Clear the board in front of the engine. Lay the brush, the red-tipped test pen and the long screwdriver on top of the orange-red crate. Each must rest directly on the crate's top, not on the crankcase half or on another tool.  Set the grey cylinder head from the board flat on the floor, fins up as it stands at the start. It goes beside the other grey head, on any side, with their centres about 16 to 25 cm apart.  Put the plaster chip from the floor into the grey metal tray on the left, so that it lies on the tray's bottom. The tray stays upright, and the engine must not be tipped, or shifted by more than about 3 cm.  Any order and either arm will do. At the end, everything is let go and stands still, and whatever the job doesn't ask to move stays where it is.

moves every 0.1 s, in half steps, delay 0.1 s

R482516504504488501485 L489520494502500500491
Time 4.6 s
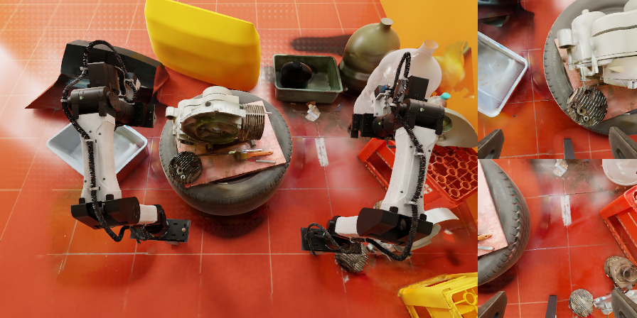C562 R601663361499589545600504494094 L426661371503587548600500493094

R465532507509476502485 L477540488504500499491
R445544509515462501475 L466558482506502501486
R432534516525452501483 L460550486516504499490
R427526521533448502474 L464544491520506500485
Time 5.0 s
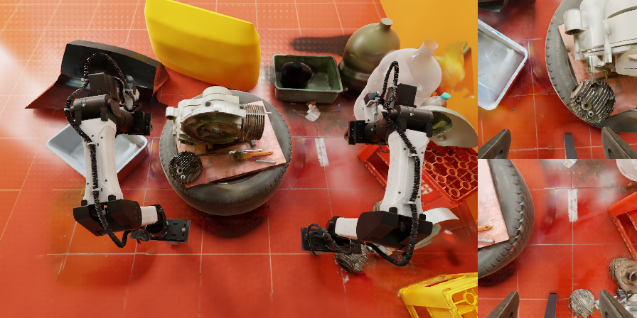C562 R597671360494590543600505503068 L422671368502590544600500496078

R426526527535446503482 L465544497522508500490
R424528530536446505473 L467546498523510502485
R425528531536446505482 L465548499523510502489
R422526530534446507489 L465548499525512501485
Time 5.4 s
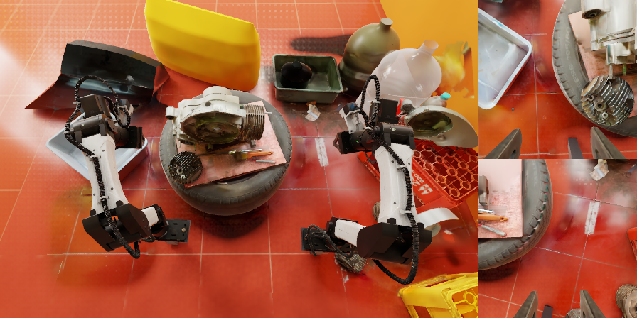C562 R587681361481586547596506527034 L415682364502589546600499498059

R422524530535444509500 L464546501525512503490
R422522528535444511500 L464546501525512503485
R422524526533444514500 L466544503523514504489
R417524525534444516500 L464544503526514505490
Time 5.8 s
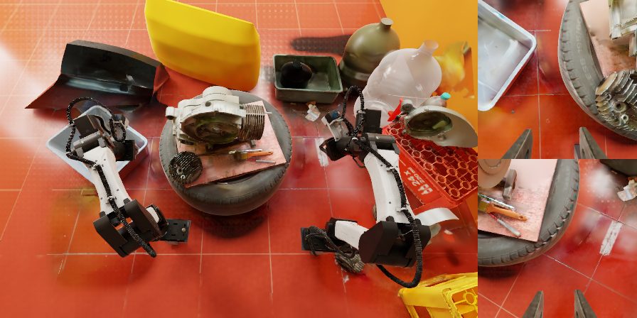C562 R576691363464580548585507552028 L408696360503586550600497498037

R417524525534442516500 L464546501527512505500
R417528523532442516500 L463548499529512504500
R417532523530442516500 L464546501532512506500
R416534521526442519500 L462544504532514506500
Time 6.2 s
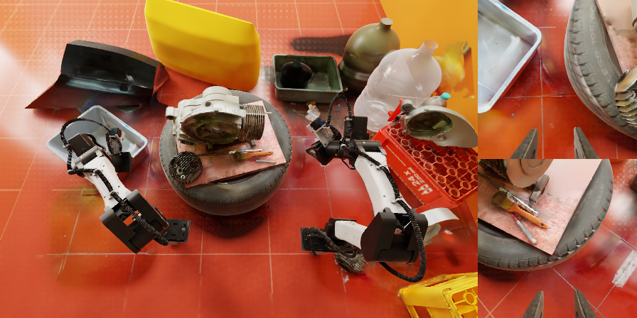C562 R565699365447573543569507572028 L401707356504583556600496499032

R416532519525442522500 L460546504532514506500
R416534517523444524500 L460550504529514504500
R417534513524444526500 L460554502530514506500
R416534511522442526500 L460552502532514506500
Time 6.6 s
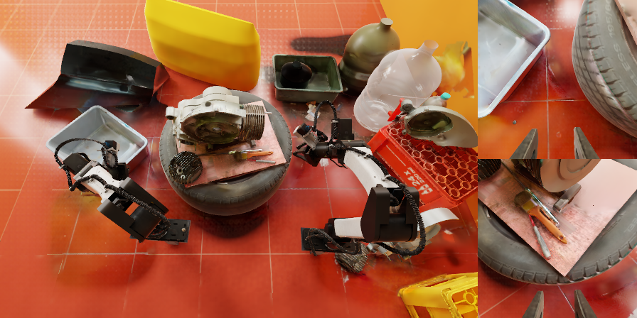C562 R556707367434567533551507586028 L395717354504579562600496498032

R418532510522442526500 L460552502532512508500
R420534508522444526500 L460550502532512508500
R425528511522446528500 L459550500532512508500
R436522515523460524500 L457550498530510508500
